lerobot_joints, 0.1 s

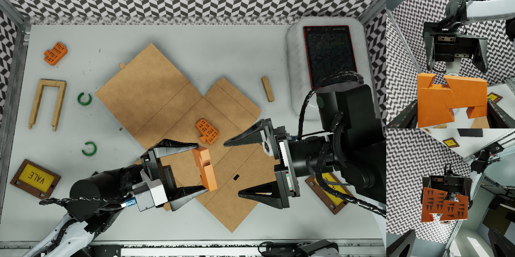R joints 18 83 100 -81 -65 90, 206 -74 371, -12 92 -37, -86 -29 -43, 90. L joints -39 72 36 56 39 11, 211 -7 341, 16 -95 27, -89 -26 -38, 76. Camera 155 7 851, 25 -1 -97, -1 -100 1
{"right_j1.pos": 17.9, "right_j2.pos": 83.3, "right_j3.pos": 99.9, "right_j4.pos": -81.1, "right_j5.pos": -65.5, "right_j6.pos": 89.6, "right_grip.pos": 98, "left_j1.pos": -39.1, "left_j2.pos": 71.6, "left_j3.pos": 36.1, "left_j4.pos": 56.1, "left_j5.pos": 39.3, "left_j6.pos": 11.3, "left_grip.pos": 83}

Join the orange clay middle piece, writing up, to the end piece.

{"right_j1.pos": 17.8, "right_j2.pos": 82.1, "right_j3.pos": 99.3, "right_j4.pos": -79.1, "right_j5.pos": -67.8, "right_j6.pos": 88.9, "right_grip.pos": 99, "left_j1.pos": -40.3, "left_j2.pos": 73.3, "left_j3.pos": 34.0, "left_j4.pos": 64.8, "left_j5.pos": 39.4, "left_j6.pos": 15.0, "left_grip.pos": 67}
